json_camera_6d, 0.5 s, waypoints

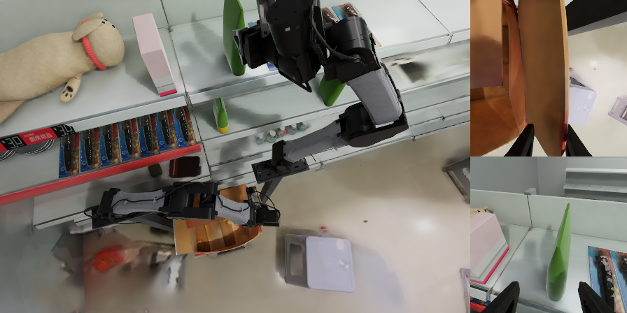R 29 -273 475, -49 -66 58, 86 -47 19, 61. L 113 247 962, 29 15 94, 91 -34 -23, 31. Camera 816, 0 -39 -92
{"right": {"position": [0.029, -0.273, 0.475], "rotation": [-0.142, -0.592, -0.794, 0.862, -0.468, 0.195], "gripper": 0.061}, "left": {"position": [0.113, 0.247, 0.962], "rotation": [-0.285, -0.930, 0.232, 0.913, -0.338, -0.231], "gripper": 0.031}}

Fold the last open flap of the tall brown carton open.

{"right": {"position": [0.027, -0.273, 0.476], "rotation": [-0.152, -0.592, -0.791, 0.863, -0.470, 0.186], "gripper": 0.060}, "left": {"position": [0.066, 0.247, 0.925], "rotation": [-0.171, -0.949, 0.264, 0.978, -0.196, -0.071], "gripper": 0.049}}
